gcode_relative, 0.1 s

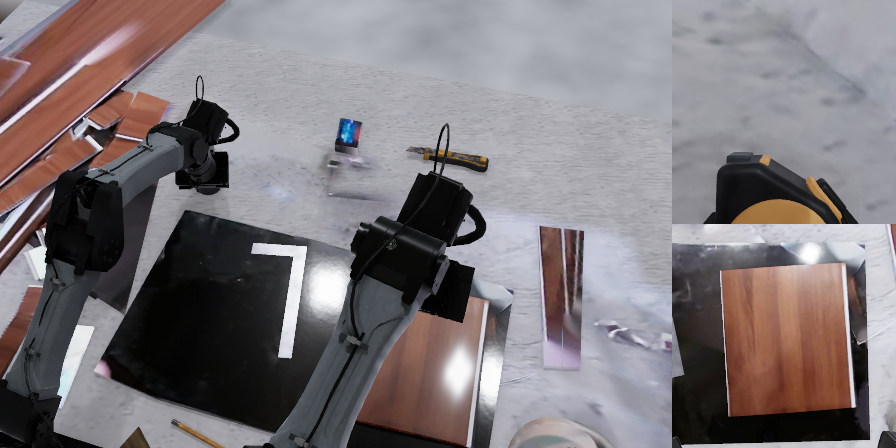R 274 -272 313, 46 0 -89, 0 -100 0, 92. L 597 206 23, 44 17 -88, 34 -94 -1, 51. Camera -194 -309 1035, 59 18 -79, 29 -96 0

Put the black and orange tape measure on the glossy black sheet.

T2 G91 G1 X-0.3 Y-0.7 Z19.5 A0.0 B-0.3 C0.0 S10.2
